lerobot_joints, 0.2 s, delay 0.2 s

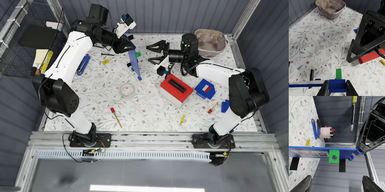R joints 27 94 59 22 -49 -97, 349 11 245, 23 96 -13, 9 11 99, 70. L joints -16 93 98 -57 40 30, 358 94 289, 28 -73 -62, -88 -45 14, 23. Camera -196 23 840, 47 2 -88, 1 -100 -1
{"right_j1.pos": 26.7, "right_j2.pos": 94.2, "right_j3.pos": 59.2, "right_j4.pos": 21.8, "right_j5.pos": -49.2, "right_j6.pos": -96.9, "right_grip.pos": 77, "left_j1.pos": -15.7, "left_j2.pos": 93.5, "left_j3.pos": 97.6, "left_j4.pos": -56.9, "left_j5.pos": 39.9, "left_j6.pos": 29.8, "left_grip.pos": 26}

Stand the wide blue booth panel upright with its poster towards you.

{"right_j1.pos": 27.6, "right_j2.pos": 95.5, "right_j3.pos": 59.8, "right_j4.pos": 22.9, "right_j5.pos": -49.1, "right_j6.pos": -96.0, "right_grip.pos": 77, "left_j1.pos": -15.7, "left_j2.pos": 93.5, "left_j3.pos": 97.6, "left_j4.pos": -56.7, "left_j5.pos": 40.2, "left_j6.pos": 30.1, "left_grip.pos": 0}
